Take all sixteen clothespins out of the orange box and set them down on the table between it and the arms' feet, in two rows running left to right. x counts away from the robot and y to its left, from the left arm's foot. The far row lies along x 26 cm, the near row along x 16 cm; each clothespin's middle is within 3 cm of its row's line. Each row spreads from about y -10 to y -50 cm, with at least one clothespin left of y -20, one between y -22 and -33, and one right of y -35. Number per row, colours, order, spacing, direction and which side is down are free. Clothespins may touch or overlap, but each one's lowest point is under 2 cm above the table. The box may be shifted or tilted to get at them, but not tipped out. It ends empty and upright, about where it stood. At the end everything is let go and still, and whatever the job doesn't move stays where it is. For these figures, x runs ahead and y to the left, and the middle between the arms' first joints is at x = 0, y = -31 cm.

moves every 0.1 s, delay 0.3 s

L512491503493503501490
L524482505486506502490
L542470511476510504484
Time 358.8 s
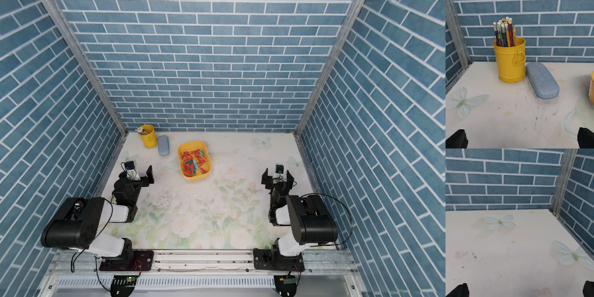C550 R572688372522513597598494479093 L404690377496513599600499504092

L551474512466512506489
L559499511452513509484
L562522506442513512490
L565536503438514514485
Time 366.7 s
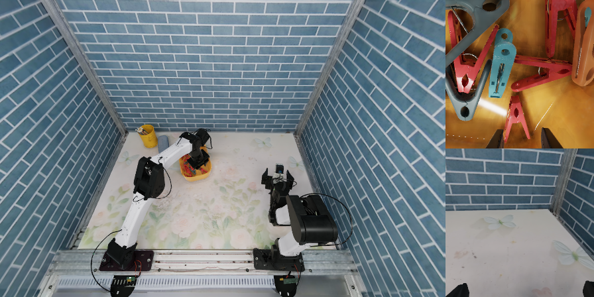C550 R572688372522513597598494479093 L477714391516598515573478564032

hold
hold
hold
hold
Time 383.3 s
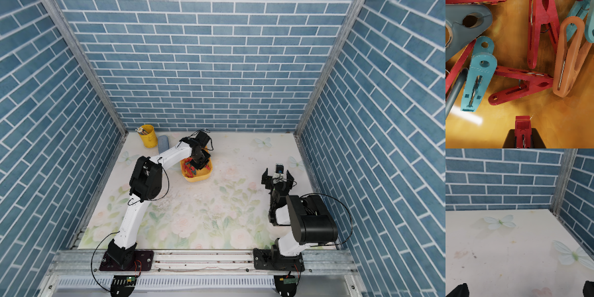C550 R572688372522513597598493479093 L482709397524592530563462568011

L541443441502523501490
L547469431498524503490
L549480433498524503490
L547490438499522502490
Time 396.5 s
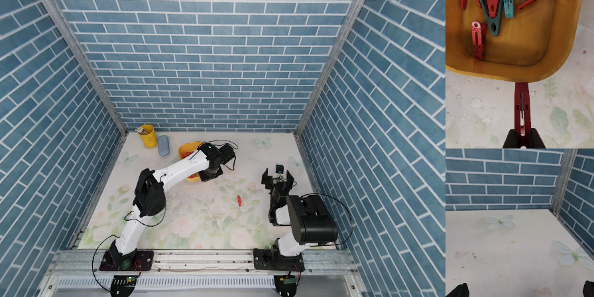C550 R572688372522513597598493479093 L490697361490595531593498537011

L548539469499520497490
L535537480499517497490
L527533489500515497490
L518526497501510497490
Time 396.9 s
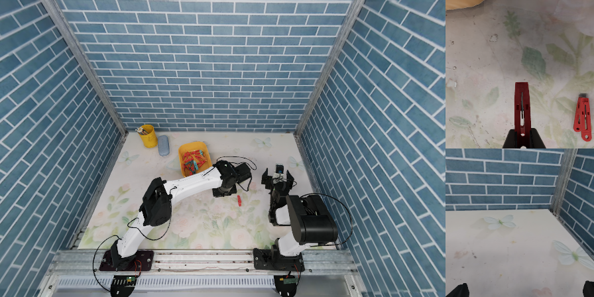C550 R572688372522513597598493479093 L507705345498596529599498515011

L514522501501507497490
L510517502501504497490
L508514502501503497490
L506510501501502498514
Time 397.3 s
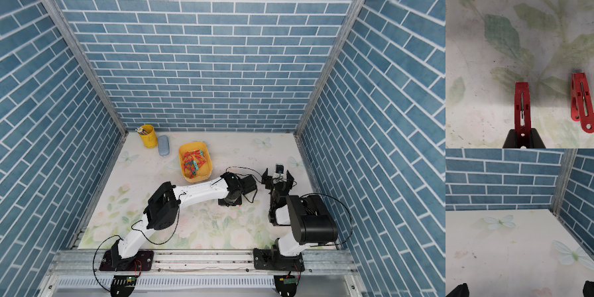C550 R572688372522513597598493479093 L511713341502596528600497504011

L506507501501502498513
L505505501501501498511
L504505501
L504505501
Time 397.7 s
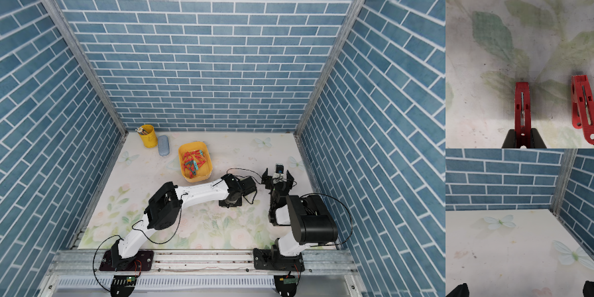C550 R572688372522513597598493479093 L512716342503596528600496503022

L504504501
L503504500
L502503500
L501503499
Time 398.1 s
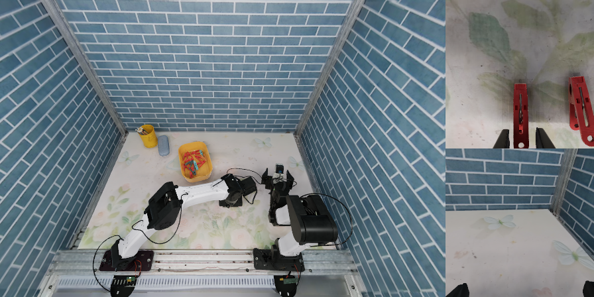C550 R572688372522513597598493479093 L513716342504596528600495503023

hold
hold
hold
hold
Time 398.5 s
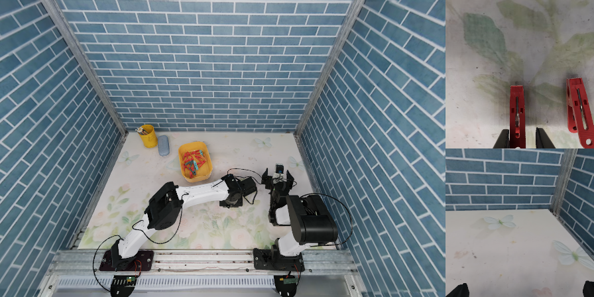C550 R572688372522513597598493479093 L513717342505596529600495502023

hold
L499493500
L499486499
L490472507499501501500
L481458516499502500500
L465451531498504500492
L450447545498504499492
L441448554498505498495
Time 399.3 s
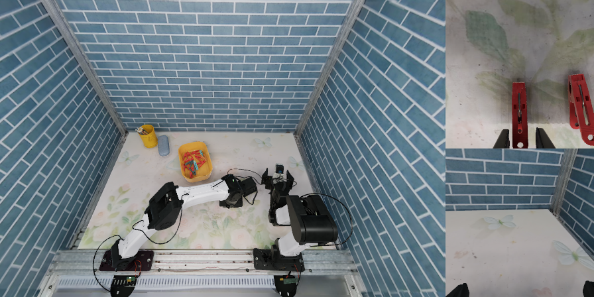C550 R572688372522513597598493479093 L512715342503596527600497500023

L437454554498507499500
L438467549497509500500
L440475546496511501500
L441479546496512500500
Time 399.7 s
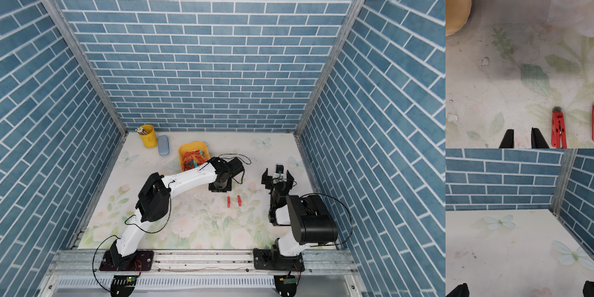C550 R572688372522513597598493479093 L495704360504597524600496500015

L443479548497512499500
L447484548498511499500
L451494545497511499500
L463507532495511501500
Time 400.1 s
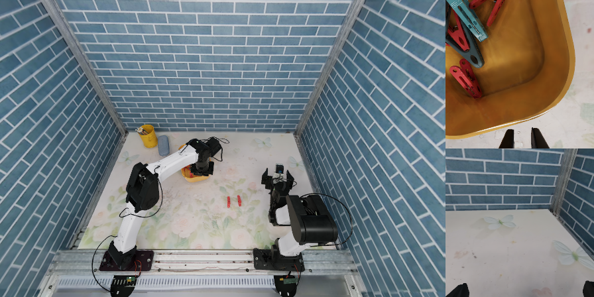C550 R572688372522513597598493479093 L477701374503598519600498495015

L474513522495510501500
L489511511496508500500
L499507506499506499500
L503499504500504498500
